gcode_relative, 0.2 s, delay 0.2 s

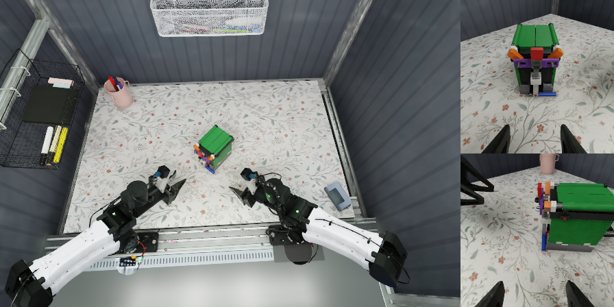R 168 -93 131, 58 73 -36, 78 -63 0, 59. L 196 117 133, 68 -65 -35, -69 -72 0, 48. Camera -146 -48 965, 46 -3 -89, -5 -100 0

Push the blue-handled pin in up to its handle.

M2
